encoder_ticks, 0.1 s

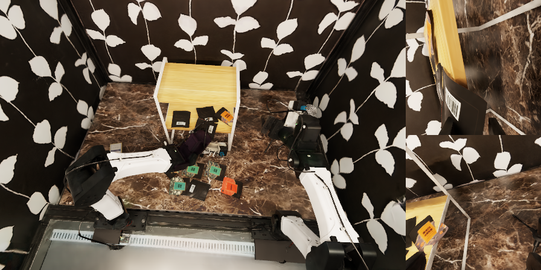R joints 1 58 46 -14 -12 18, 348 -259 258, 88 23 -42, 6 -93 -37, 94. L joints -55 93 54 4 -33 70, 331 2 160, 84 -24 -49, -47 14 -87, 28. Camera -117 -13 890, 52 2 -85, 6 -100 1
2062,2703,2571,1894,1907,2257,94,1426,3108,2663,2089,1669,2839,28

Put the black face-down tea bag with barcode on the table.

2062,2703,2571,1894,1907,2257,94,1415,3081,2661,2077,1642,2839,4
